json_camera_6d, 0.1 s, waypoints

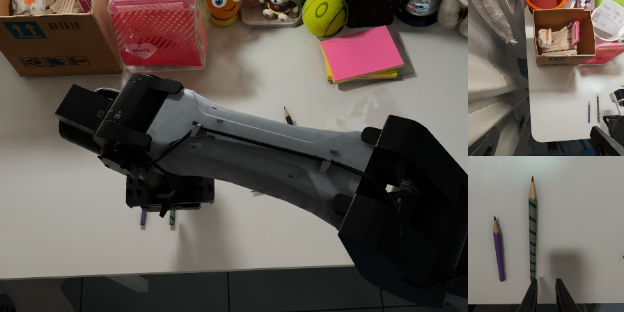R -70 55 700, 5 36 93, 100 -5 -3, 21. L -326 -114 493, 8 -13 99, 100 1 -8, 95. Camera 709, -6 -35 -93
{"right": {"position": [-0.070, 0.055, 0.700], "rotation": [-0.037, -0.933, 0.359, 0.998, -0.053, -0.034], "gripper": 0.021}, "left": {"position": [-0.326, -0.114, 0.493], "rotation": [-0.004, -0.991, -0.131, 0.997, 0.006, -0.080], "gripper": 0.095}}

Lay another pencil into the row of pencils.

{"right": {"position": [-0.038, 0.027, 0.672], "rotation": [-0.056, -0.943, 0.329, 0.998, -0.053, 0.017], "gripper": 0.021}, "left": {"position": [-0.326, -0.114, 0.493], "rotation": [-0.004, -0.991, -0.131, 0.997, 0.007, -0.080], "gripper": 0.095}}
